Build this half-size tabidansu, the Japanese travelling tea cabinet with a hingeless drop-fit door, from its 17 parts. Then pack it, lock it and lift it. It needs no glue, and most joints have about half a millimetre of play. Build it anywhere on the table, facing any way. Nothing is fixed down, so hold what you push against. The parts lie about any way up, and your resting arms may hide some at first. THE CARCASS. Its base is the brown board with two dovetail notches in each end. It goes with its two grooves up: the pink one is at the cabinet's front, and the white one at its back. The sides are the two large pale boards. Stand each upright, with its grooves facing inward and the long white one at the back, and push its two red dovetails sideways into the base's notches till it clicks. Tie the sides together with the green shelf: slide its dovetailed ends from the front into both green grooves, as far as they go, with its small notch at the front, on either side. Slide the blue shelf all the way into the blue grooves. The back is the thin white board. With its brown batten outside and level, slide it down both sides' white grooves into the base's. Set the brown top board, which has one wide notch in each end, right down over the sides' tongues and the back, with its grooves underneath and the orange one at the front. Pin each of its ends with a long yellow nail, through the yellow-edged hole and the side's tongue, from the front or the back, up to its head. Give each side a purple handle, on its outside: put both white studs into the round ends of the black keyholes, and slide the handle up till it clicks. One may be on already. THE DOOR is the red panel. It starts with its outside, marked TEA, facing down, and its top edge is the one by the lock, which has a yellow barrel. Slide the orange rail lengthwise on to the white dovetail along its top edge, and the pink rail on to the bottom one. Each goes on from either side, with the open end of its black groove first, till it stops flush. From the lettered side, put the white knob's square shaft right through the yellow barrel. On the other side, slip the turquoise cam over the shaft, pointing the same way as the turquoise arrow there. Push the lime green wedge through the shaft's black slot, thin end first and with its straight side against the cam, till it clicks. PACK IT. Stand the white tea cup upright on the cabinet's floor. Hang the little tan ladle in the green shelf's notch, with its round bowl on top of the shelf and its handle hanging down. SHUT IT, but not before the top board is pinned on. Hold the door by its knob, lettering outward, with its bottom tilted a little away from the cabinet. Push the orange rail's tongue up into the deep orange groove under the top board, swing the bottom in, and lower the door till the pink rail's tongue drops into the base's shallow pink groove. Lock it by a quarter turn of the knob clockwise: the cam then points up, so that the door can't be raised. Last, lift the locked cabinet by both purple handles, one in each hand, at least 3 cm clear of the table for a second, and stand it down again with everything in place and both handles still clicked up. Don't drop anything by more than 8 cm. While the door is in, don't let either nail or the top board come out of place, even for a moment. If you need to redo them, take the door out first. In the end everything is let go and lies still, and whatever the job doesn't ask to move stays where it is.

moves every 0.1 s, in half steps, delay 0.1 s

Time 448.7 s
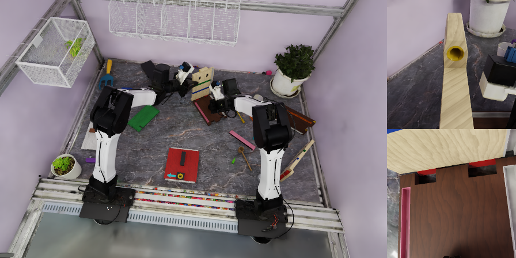C560 R527722405452577542586531541000 L510693420585526545547500412012

L498496502
L498496502
L498496502
L498496502
L498496502
L498496502
L498496502
L498496502
L498496502
L498496502
L498496502
L498496502
L498496502
L498494502502498500490
L498496502
L498496504
L498494504
L500496504
L500496504
L498496504
L498496504
L500496504
L500496504
L500496504
L500496504
L500496502
L500496502
L500496502
L500496502
L500496502
L500496502
L500496502
L500496502
L500496502
L500496502
L500496502
L500496502
L500496502
hold
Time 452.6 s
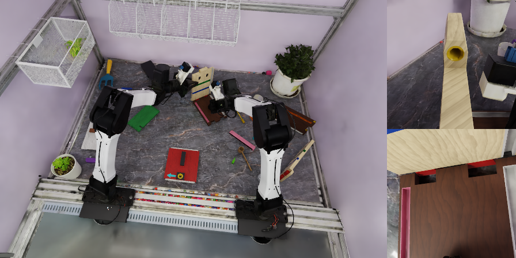C560 R527722405452577542586531541000 L510693420585527546547500412012

L500496500
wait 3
L502496498
L502496496
L502494496
L503494494
L503494492
L503496492
L503498492
L503498492
L503498492
L505496491
L505496489
L505494489
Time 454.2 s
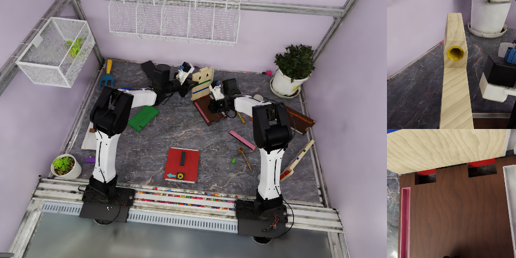C560 R527722405452577542586531541000 L510693420585527546548500412012

L503496488
L503498488
L503498490
R500504498 L503498492
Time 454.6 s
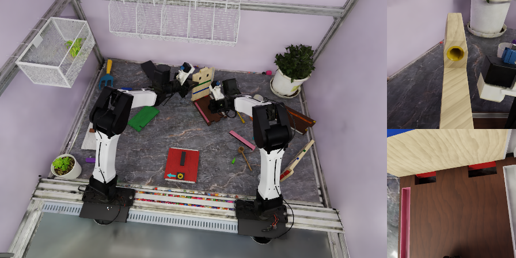C560 R527722405452577542586531541000 L510692419585527546548500412012

L501498494
L501498494
L503498494
L501498494
L502498496
L502498496
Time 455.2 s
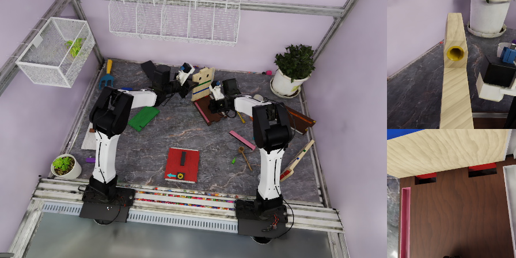C560 R527722405452577542586531541000 L510692419585526546548501412012

L502498496
L502498496
L502498496
R502504498 L502498498
R502504498 L504498498
L504498498
L502498498
L502498498
L504498498
L502498498
hold
L502498498
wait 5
L502498498500502500530
L502498498500502500530
L502500500500500500523
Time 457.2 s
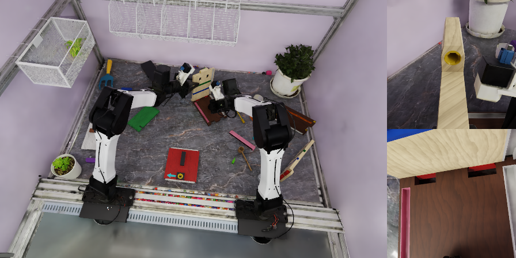C560 R527722405452577542586531541000 L511691418586525545546500411029

L493520511498494504500
L490536515497492506500
L488536515497492506500
L490536515497492506500
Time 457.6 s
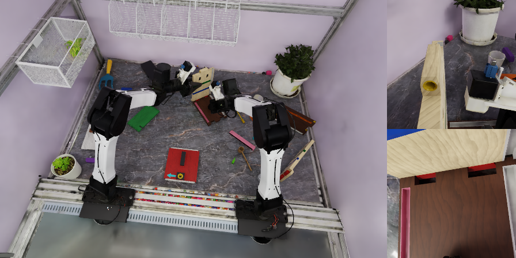C560 R527722405452577542586531541000 L512687417587523544545501411040

L491534511496494504500
L495532507496496504500
L496524504
L498512500
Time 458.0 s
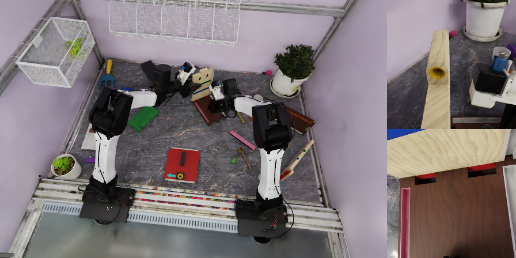C560 R527722405452577542586531541000 L512690418586525545547500412040

L498506500
hold
hold
L493500493
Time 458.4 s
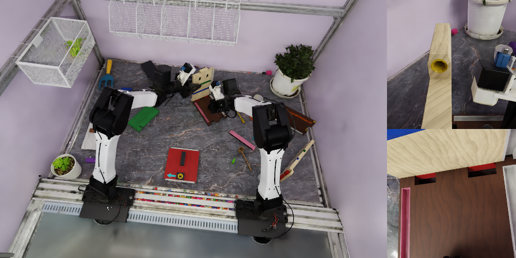C560 R527722405452577542586531541000 L512691418585526546547501412040

L487496489500502500500
L480494484
L476484483502504498500
L474464481508506495500
L475440479513508490500
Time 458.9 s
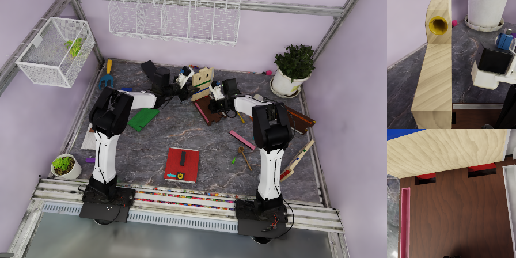C560 R527722405452577542586531541000 L509696417584529545547499412040

L466426464519508486500
L454424451520508484500
L447450440518506482500
L449472437518506480500
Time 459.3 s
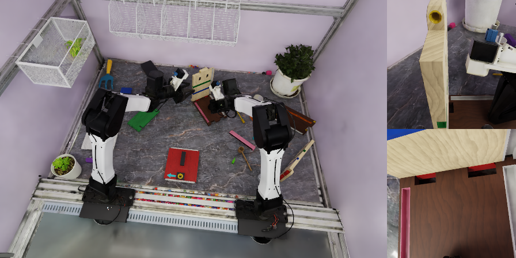C560 R527722405452577542586531541000 L503694412586525545547501412040

L460484444518504480500
L476504464514504480493
L488512485514502480493
L494534499512500483500
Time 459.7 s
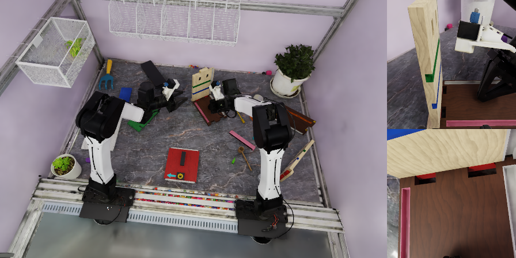C560 R527722405452577542586531541000 L496698404587518546547502412036

L496542496505500487500
L503540508501500492500
L510522521501500492500
L516520530501500494500
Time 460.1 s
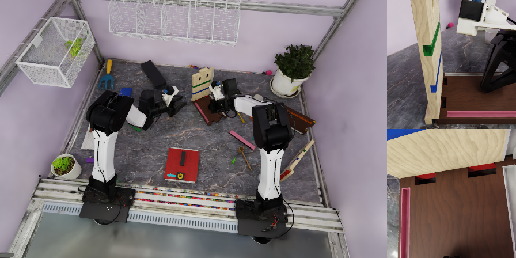C560 R527722405452577542586531541000 L496707405587514547548501412034

L517522530
L515518524
L512506515498500496500
L512502515
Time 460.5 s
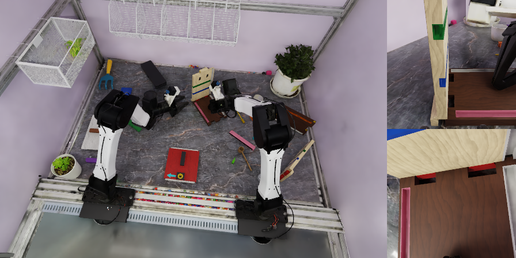C560 R527722405452577542586531541000 L498713409587514547548501412034

L514496517
L514502519
L514508515
L515510512496502498500
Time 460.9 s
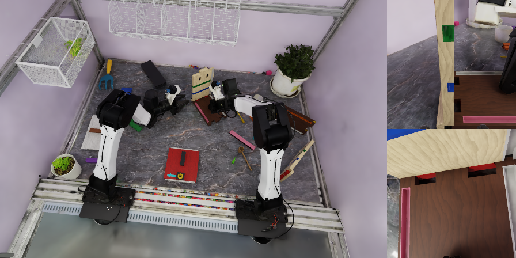C560 R527722405452577542586531541000 L499713412587512548548502412034

L517508512
L517506508
L514506502494502501500
L512506499494502501500
